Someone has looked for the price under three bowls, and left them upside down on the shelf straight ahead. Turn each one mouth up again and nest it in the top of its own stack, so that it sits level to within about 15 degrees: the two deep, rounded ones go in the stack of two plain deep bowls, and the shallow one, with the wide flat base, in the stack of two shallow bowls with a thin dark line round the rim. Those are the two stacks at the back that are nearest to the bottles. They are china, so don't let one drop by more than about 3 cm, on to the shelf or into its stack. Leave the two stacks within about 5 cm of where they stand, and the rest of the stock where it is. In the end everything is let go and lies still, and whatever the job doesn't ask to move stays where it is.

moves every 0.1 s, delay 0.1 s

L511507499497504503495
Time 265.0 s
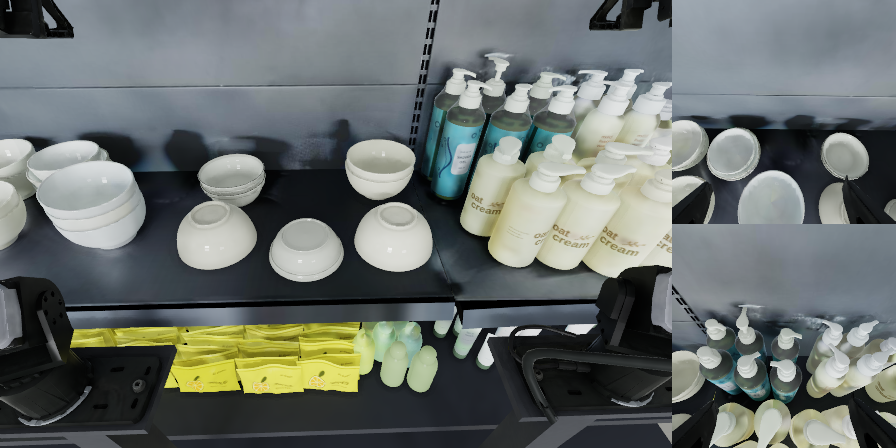C542 R588519363500551586600498502092 L411522358499553585600500502092

L522514498494509505495
L540524497492512507500
L551529497492513509500
L558531495491512510500
L555529495492508510500
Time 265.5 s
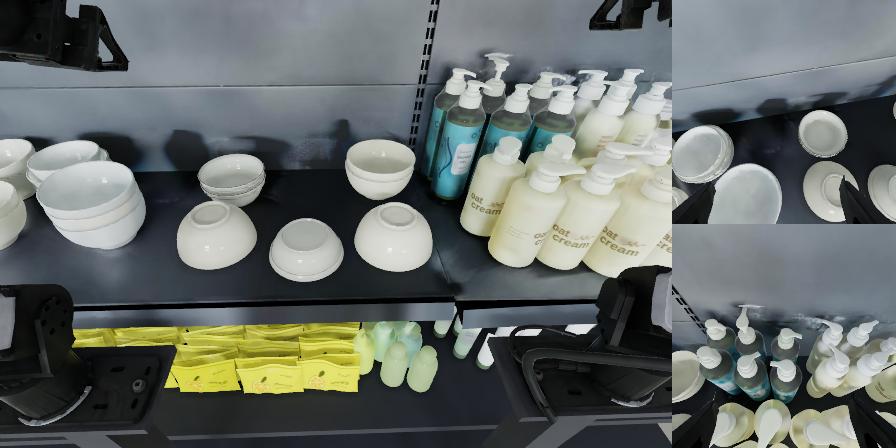C542 R588519363500551586600498502092 L428531357512562577598506480088

L553527497491505509500
L552528499490504509500
L554526500489504509500
L558522500490505508500
L561512501491506506500
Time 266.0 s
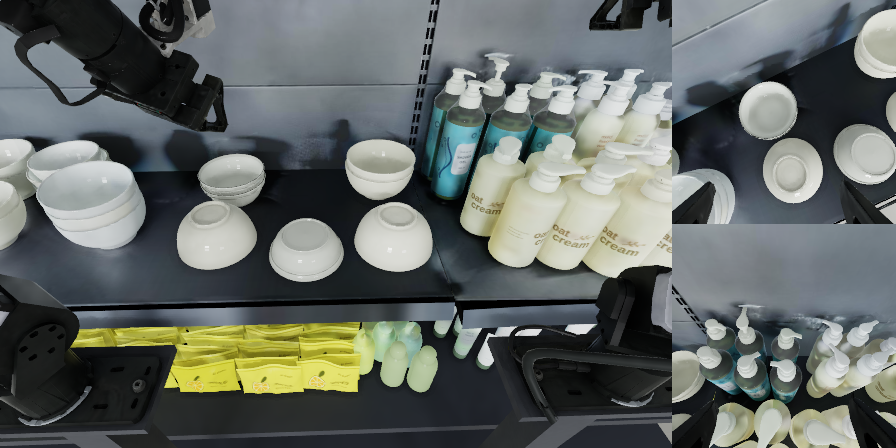C542 R588519363500551586600498502092 L458549353516580557588515456088

L565505503492507505500
L568506502491509504500
L570509501489510504500
L571511499488511504500
L574513498486512504500
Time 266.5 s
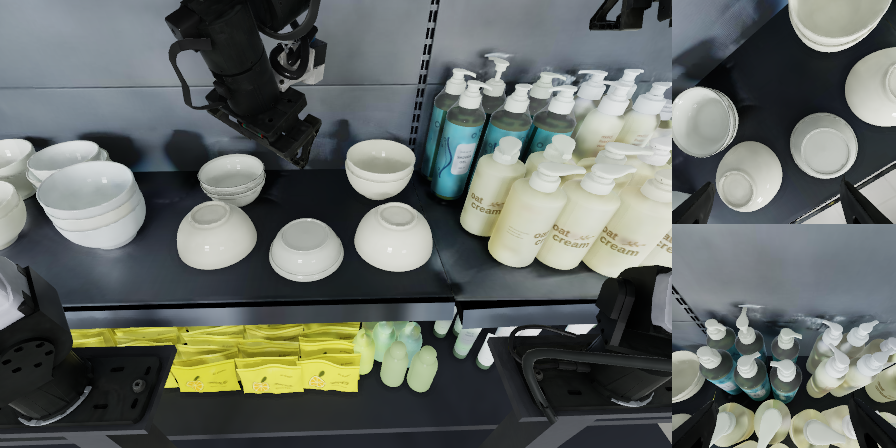C542 R588519363500551586600498502092 L485558352511592538577516439088

L575517495485513504500
L575520495484514504500
L568521494484514504500
L563522494484514503500
L550519494487513502500
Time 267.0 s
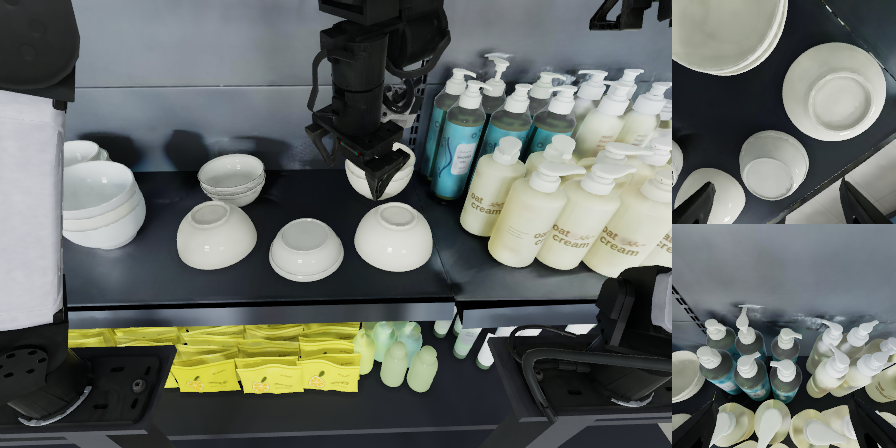C542 R588519363500551586600498502092 L508568350502599516565511425088

L541516495489512500500
L528511496491511499500
L521508498493509499500
L515505499495507498500
L512504500497506498500
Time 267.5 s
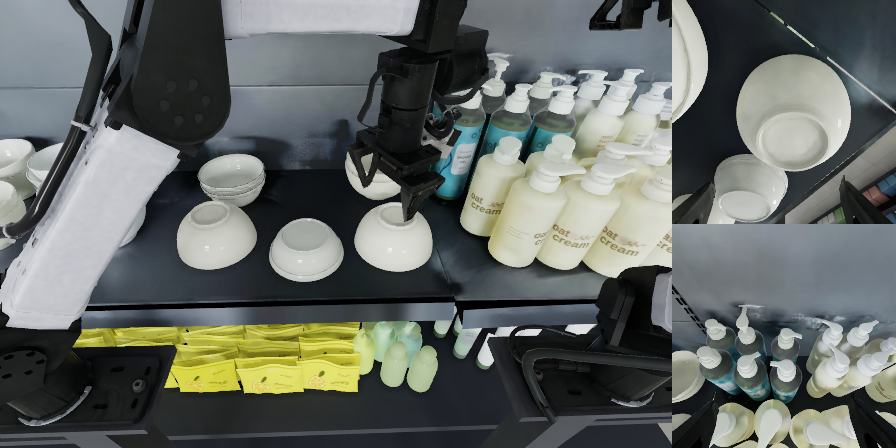C542 R588519363500551586600498502092 L519576348497600501555502417088

L510501500498504498500
L509499501499503498500
L508499501499502497500
L507499501500502497500
L506499500
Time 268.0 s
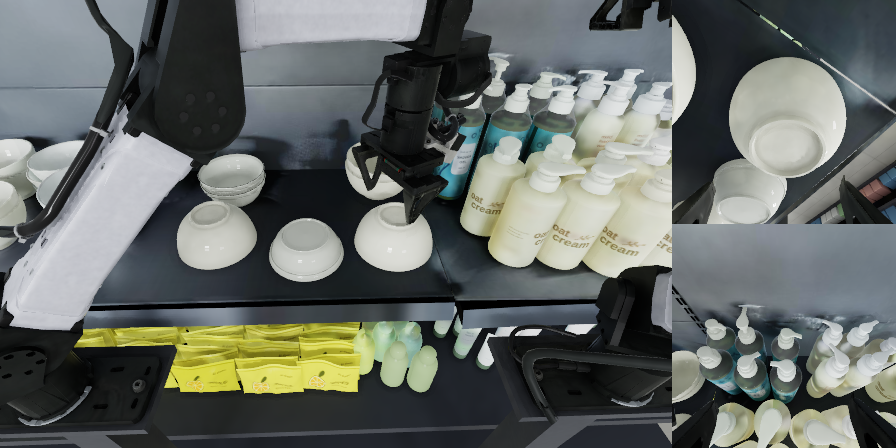C542 R588519363500551586600498502092 L520577348497600499553501415088

L505499500
L505499500
L505499500
L505499500
L505499500
L505499500
L505499500
L505499500
L505499500
L505499500
L505499500
L505499500
L505499501
L504499501
L503500501
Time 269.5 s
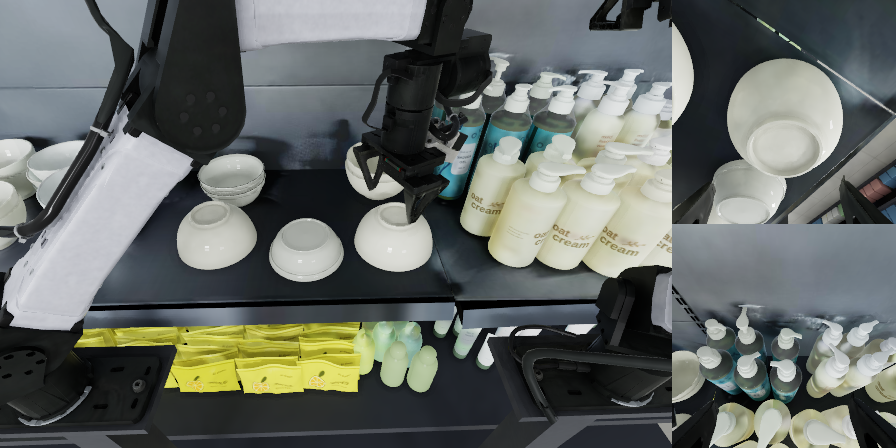C542 R588519363500551586600498502092 L520576348498600499553500415088

L502501500
L502501500
L502501500
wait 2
L505501501
L508501501
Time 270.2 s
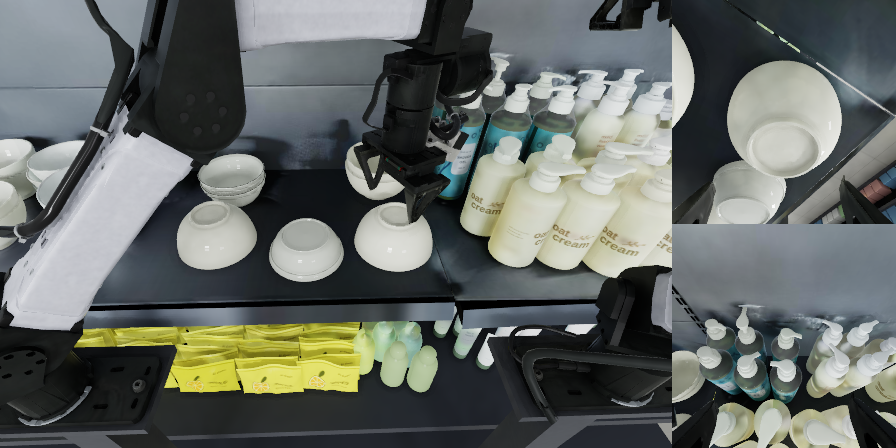C542 R588519363500551586600498502092 L521576348499600499552500415088

L509505501
L507509499
L505510499
L502510499
L502509499
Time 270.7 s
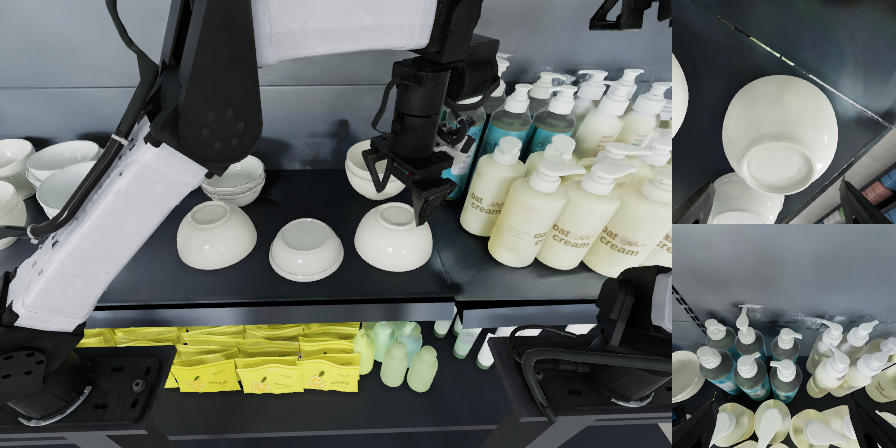C542 R588519363500551586600498502092 L524579349499600499552500414088

L501510499
L498513498
L495514496498499503500
L495510496498499503500
L496506496498499502500
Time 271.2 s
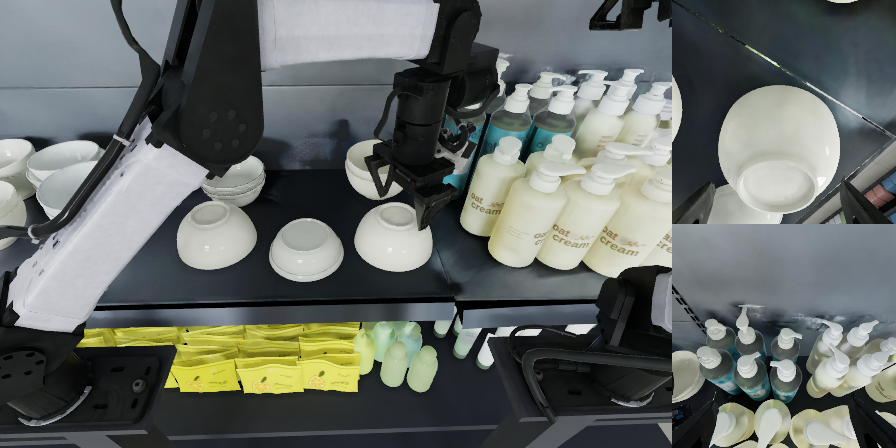C542 R588519363500551586600498502092 L525581350500600500552500414088

L496505497
L496505497
L496505497
L496505497
L496505497
L496504498
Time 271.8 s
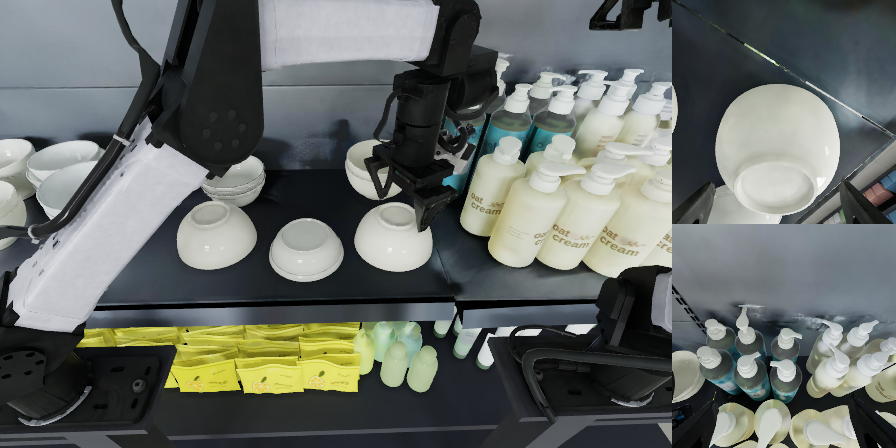C542 R588519363500551586600498502092 L525582349500600499552499414087

L498502499
hold
hold
hold
L500499500500499500495
L500498500500499500495
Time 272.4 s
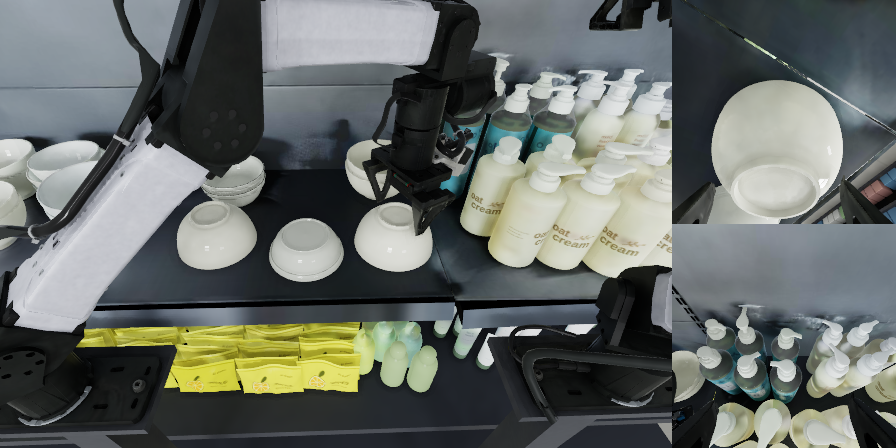C542 R588519363500551586600498502092 L524583349499600498552499414086

L500498500500499500490
L500498500500499500490
L500498500500499500490
L500498500500499500490
L501498500501500500490
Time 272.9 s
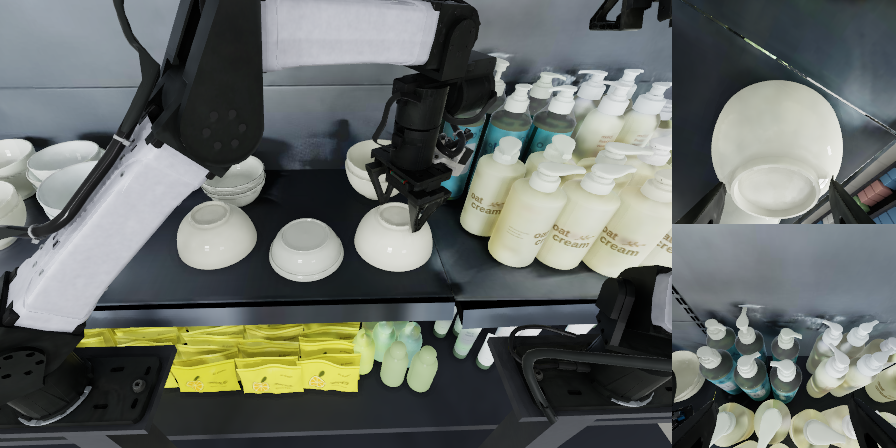C542 R588519363500551586600498502092 L524583349499600499552499415068

L501498500501500499490
L500499500500500500490
L499500500500501500490
L500502500500501501490
L499502500500501501490
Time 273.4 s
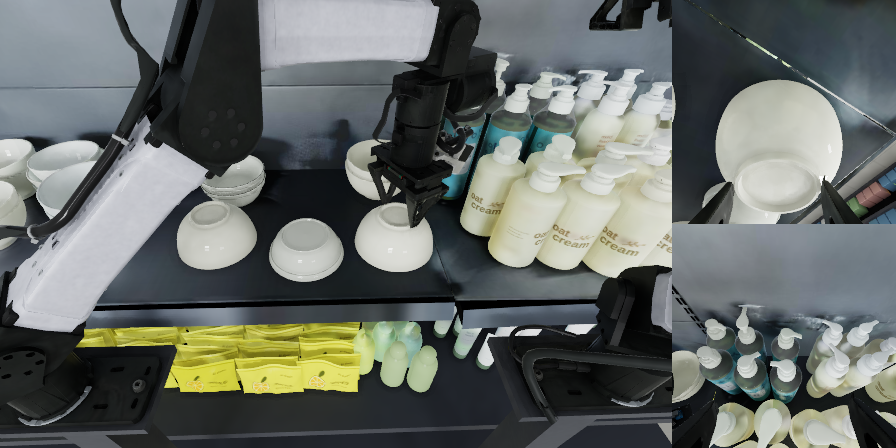C542 R588519363500551586600498502092 L524582349499600499553499415060

L500502500500501500495
L500502500500501500495
L500502500500501501495
R500500500500500500464 L500500500500501501460
R500500500500500500464 L500499500
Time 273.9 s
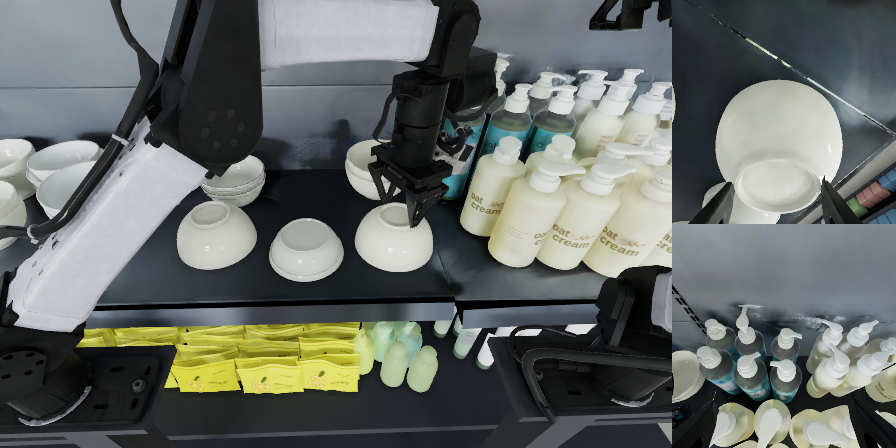C542 R588519363500551586600498502074 L524582349499600499553499415060

R500500500500500500483 L501497501
L501496501
L502495501
L503494502
L503493502
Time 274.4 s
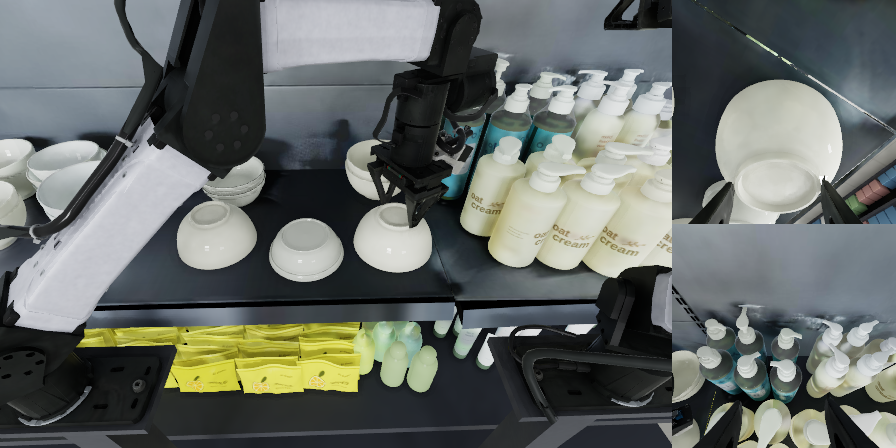C542 R588519363500551586600498502057 L524582349498600498553499415060

L503492502
L503489502502501497490
L504487502503501496490
L503480502504501495490
L502473501504501493490
R498500500501496501500 L502471501502497491490
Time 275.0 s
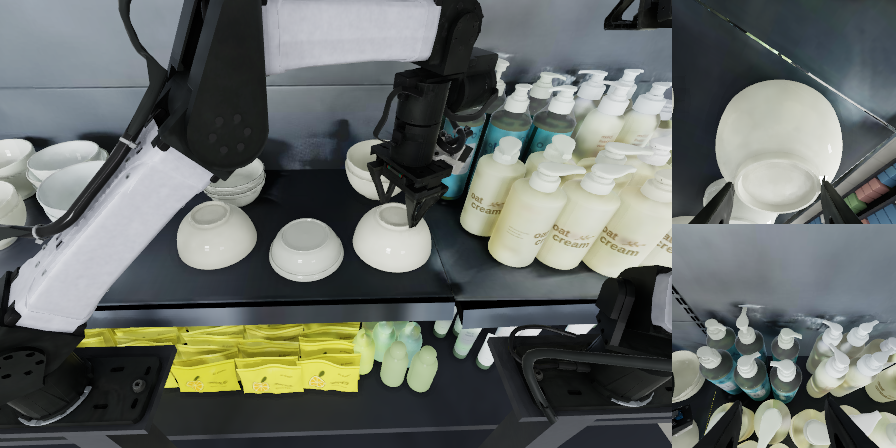C542 R588519363500551586600498502057 L524582349498600498553499415060

R496501499502493502500 L501468500500494488490
R488503497504487504500 L501466501496488484490
R480505496506481505500 L500465500493484482490
R471506495507478506500 L497466502490480480490
R464505493508475507500 L496469502488479480490
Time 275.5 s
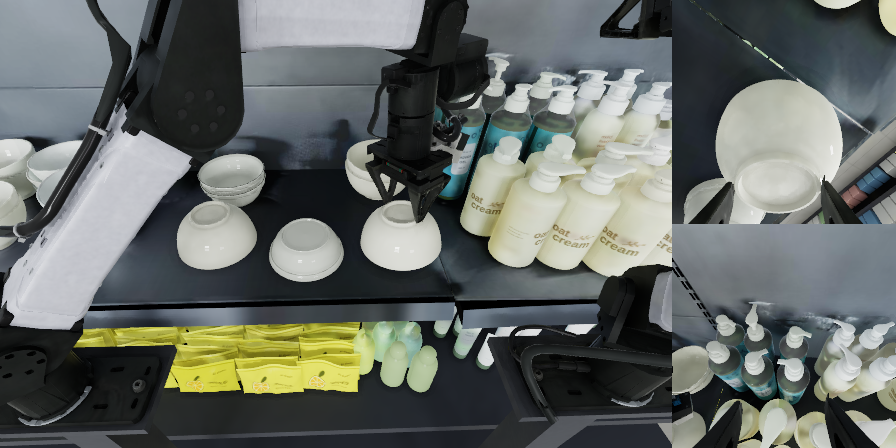C542 R585521362487548587599502514057 L525579348512599492563486423060

R460506491508475507500 L495470498487480480490
R459506490507475507500 L496470496486481479490
R458506488507476507500 L496469494486482478490
R457507488507476508500 L495467494485482477490
R454508487507476508500 L492466494485483477490
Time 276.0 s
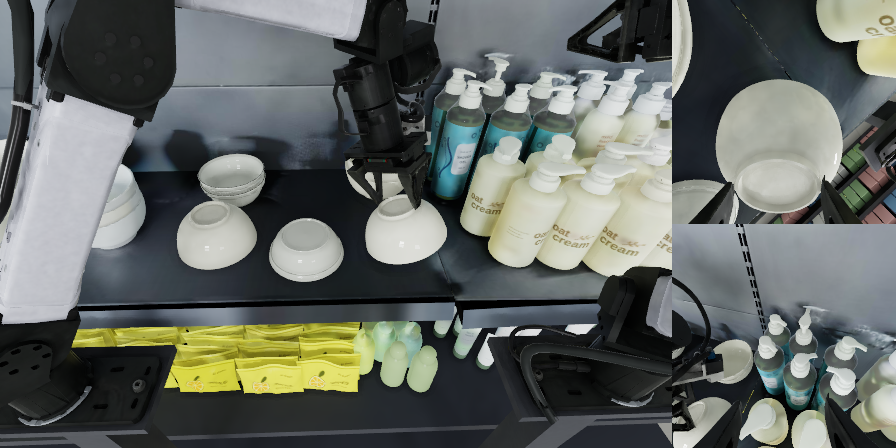C542 R572524358460538584591506541057 L523577349536592483574460446060

R454508486506476508500 L491465493485484477490
R455509485504477508500 L489463493485485476490
R456509485503478509500 L488461492486485475490
R457510484503478509500 L485459492486486474490
R458511483502479509500 L483457491487487474490
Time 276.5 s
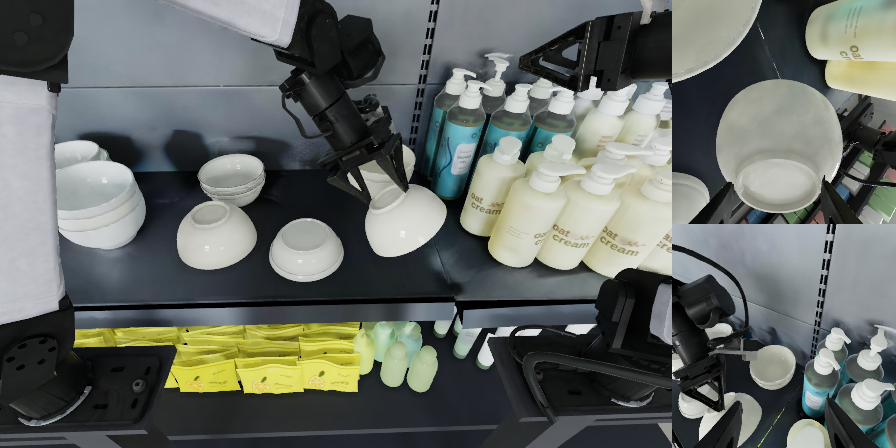C542 R555527353435526571575505566057 L518572349563576481570435471060

R458512483500479509500 L479455492487488473490
R459512483500479509500 L476454491488488472490
R461513484499479508500 L472452491490488472490
R462514483498480507500 L469450490490489472490
R462515484498480507500 L466450491492490473490
